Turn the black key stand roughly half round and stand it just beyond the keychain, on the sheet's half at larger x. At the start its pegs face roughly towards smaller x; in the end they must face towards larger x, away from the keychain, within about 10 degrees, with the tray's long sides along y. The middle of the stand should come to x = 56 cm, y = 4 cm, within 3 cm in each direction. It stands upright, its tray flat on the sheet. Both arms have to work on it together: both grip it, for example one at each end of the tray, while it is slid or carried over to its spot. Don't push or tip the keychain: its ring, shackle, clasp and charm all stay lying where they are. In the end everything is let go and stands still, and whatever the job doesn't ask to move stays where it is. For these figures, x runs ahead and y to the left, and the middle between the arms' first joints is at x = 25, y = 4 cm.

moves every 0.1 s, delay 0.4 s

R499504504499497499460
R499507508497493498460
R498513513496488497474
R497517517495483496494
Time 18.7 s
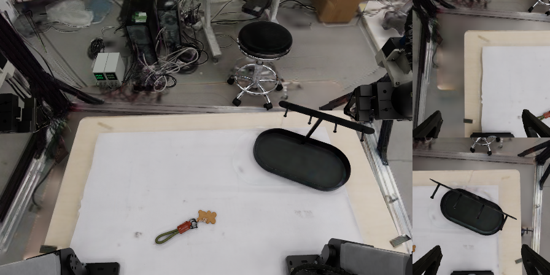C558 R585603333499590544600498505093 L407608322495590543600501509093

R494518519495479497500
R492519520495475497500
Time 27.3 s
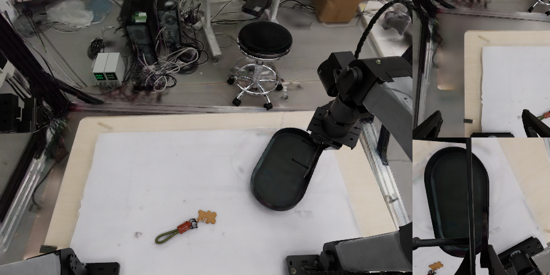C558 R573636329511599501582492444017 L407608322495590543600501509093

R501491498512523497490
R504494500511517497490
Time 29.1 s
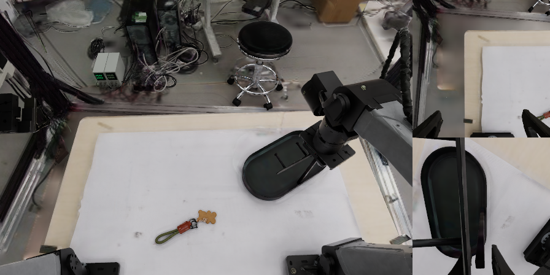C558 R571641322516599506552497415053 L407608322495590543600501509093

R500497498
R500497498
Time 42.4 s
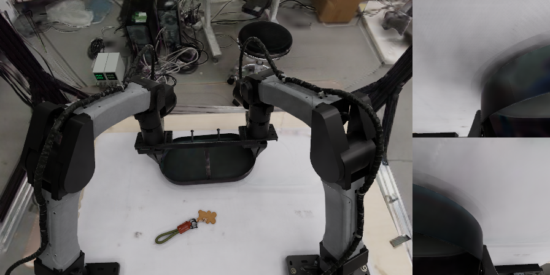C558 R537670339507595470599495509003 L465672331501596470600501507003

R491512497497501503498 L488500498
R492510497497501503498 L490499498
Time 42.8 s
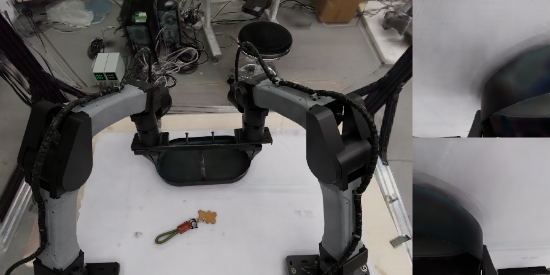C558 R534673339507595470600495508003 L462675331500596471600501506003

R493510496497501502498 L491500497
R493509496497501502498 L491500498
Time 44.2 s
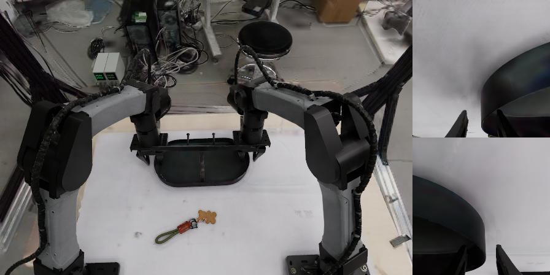C558 R533674338503595469600499507035 L461676331499596471600503505035

R501502500 L500497501
L500496501
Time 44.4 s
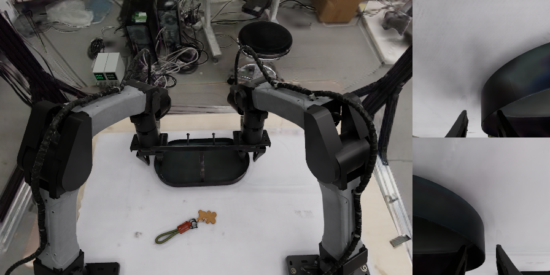C558 R533675337504595469600499507035 L461676330499595470600503505035

L500496501
L500497501
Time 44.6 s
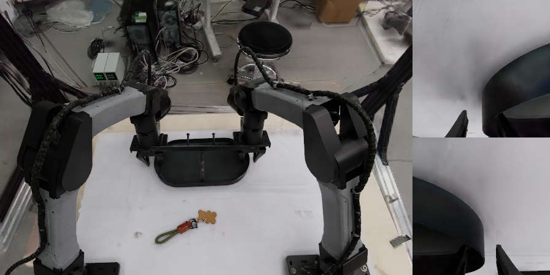C558 R533676337504595468600498507035 L461677330499595470600503505035

hold
hold
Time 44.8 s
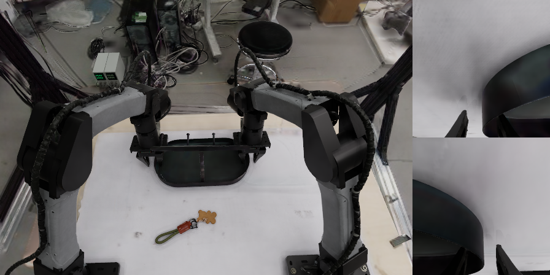C558 R533676337504594467600498507035 L461676330499596470600503505035

hold
hold
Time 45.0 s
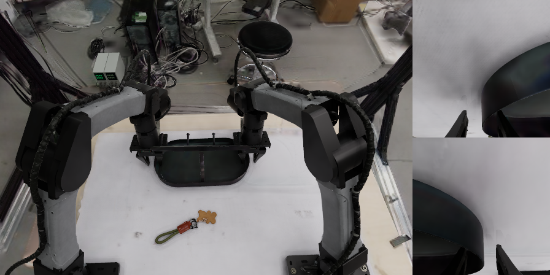C558 R533676337504594467600498507035 L461676330499596471600502505035

R500493502 L500494502
R501487504 L500487504
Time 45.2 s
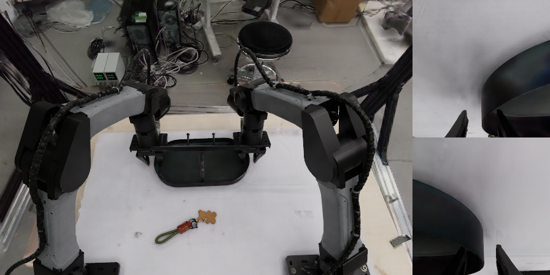C558 R533676337504594467600498507035 L461676330500596471600502505035

R503476508502500501500 L498476507
R504468511 L496467510
R512462511 L487462509501500499500
R519457511503499501500 L477461505
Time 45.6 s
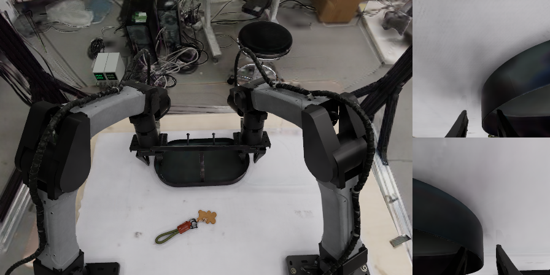C558 R534675337505594467600498507035 L461675330499596471600502505035

R525458508503499501500 L471463502500501500500
R529458506504499501500 L470464502
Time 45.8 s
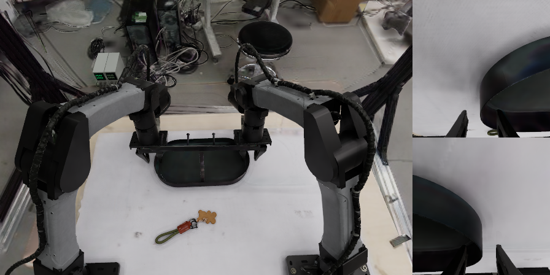C558 R534673338504594467600498507035 L461672332500596472600502506035

R525460505505498501500 L474470501501503500500
R520463505506498501500 L478475500501504500500
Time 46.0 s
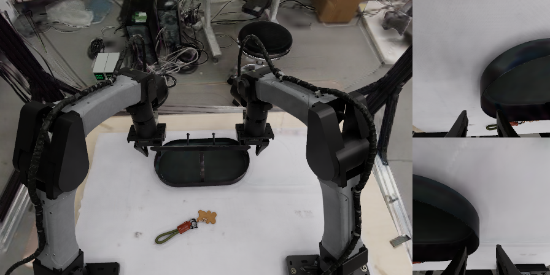C558 R536667341503595468600499506035 L459665335501597474600501508035

R511472503506497501500 L486484498500504500500
R505480501505498501500 L493490499500504500500
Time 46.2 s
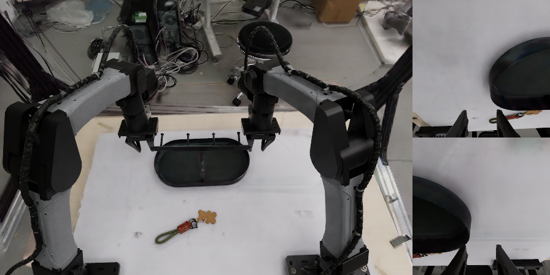C558 R541663343502594467600499505035 L454660336502597475600500509035

R502484501505498501500 L497495500500503500500
R501485502505499501500 L498496501
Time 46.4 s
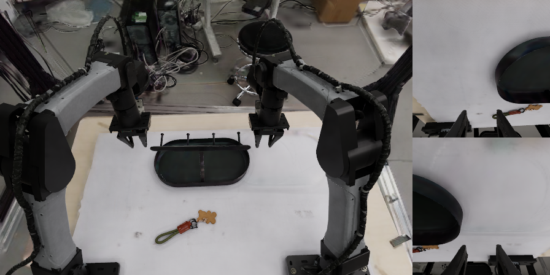C558 R544660343502595468600500505035 L451657336502597476600500509035

R500485502505499501500 L498496501
R500486502505499501500 L498496501
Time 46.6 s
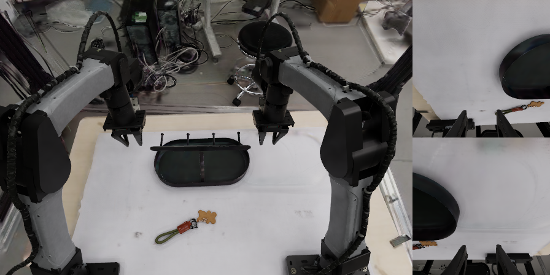C558 R545658344502595468600500506035 L449655336502597475600500508035

R500487503505500501500 L499496502
R500491503503500500500 L499497502
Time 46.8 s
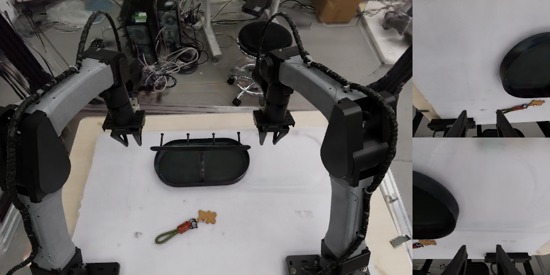C558 R545658343502595468600500507035 L449655336502597475600500508035

R500497502
hold
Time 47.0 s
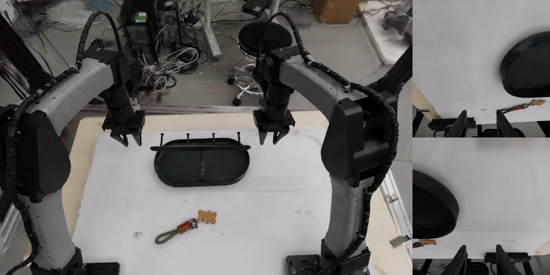C558 R545656343502595469600500507035 L449654335502597475600500507035

R500503500
R500503499
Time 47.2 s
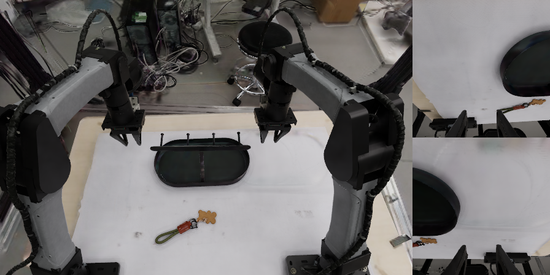C558 R545654344501596471600501507035 L449654336502597476600500506035

R500503499
R500503499
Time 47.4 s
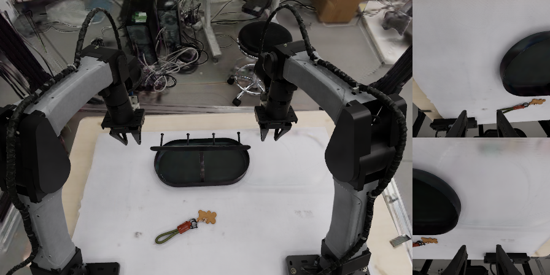C558 R546653344501596473600501507035 L449653336502597476600500506035

R500503499
R500503499
R500503500
R500503500
R500502500
R500502500
R500502500
R500502499
R500502499
R500502500
R500502500
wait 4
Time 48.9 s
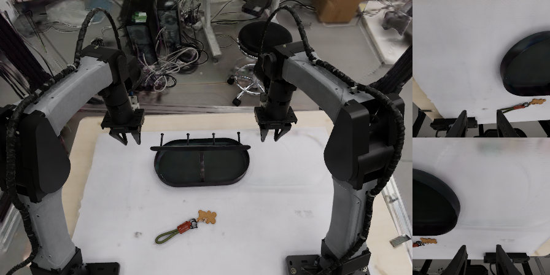C558 R546654344502596472600500507035 L448653336502597476600500506035

done
